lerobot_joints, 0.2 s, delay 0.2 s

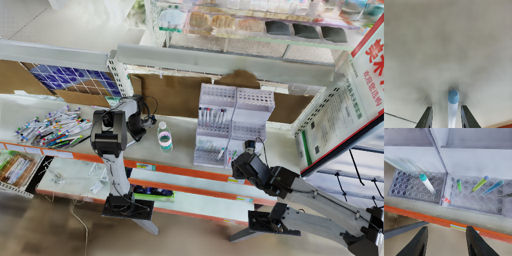R joints 58 54 42 -44 23 47, 185 -135 147, 61 23 -76, 14 -97 -19, 48. L joints 4 116 79 -60 -8 48, 336 354 16, -13 13 -98, -71 -71 0, 35. Camera -157 44 926, 54 3 -84, 9 -100 2
{"right_j1.pos": 58.4, "right_j2.pos": 54.2, "right_j3.pos": 42.0, "right_j4.pos": -43.7, "right_j5.pos": 23.1, "right_j6.pos": 46.8, "right_grip.pos": 52, "left_j1.pos": 3.8, "left_j2.pos": 115.6, "left_j3.pos": 79.1, "left_j4.pos": -60.3, "left_j5.pos": -7.9, "left_j6.pos": 48.3, "left_grip.pos": 38}

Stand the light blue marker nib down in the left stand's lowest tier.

{"right_j1.pos": 58.4, "right_j2.pos": 54.2, "right_j3.pos": 42.0, "right_j4.pos": -43.7, "right_j5.pos": 23.1, "right_j6.pos": 46.8, "right_grip.pos": 53, "left_j1.pos": 3.8, "left_j2.pos": 115.6, "left_j3.pos": 77.4, "left_j4.pos": -59.6, "left_j5.pos": -7.4, "left_j6.pos": 48.4, "left_grip.pos": 30}
